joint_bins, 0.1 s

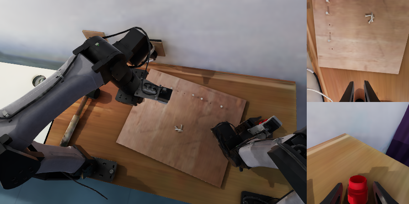R joints 43 108 25 7 72 77, 265 -272 19, 70 -64 -31, -68 -73 -2, 51. L joints -29 87 78 -72 10 67, 242 145 170, 3 -21 -98, -99 12 -6, 18. Camera 46 12 738, 31 16 -94, 21 -97 -10

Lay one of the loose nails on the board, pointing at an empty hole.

128 128 128 129 129 128 145 122 132 128 132 126 136 49
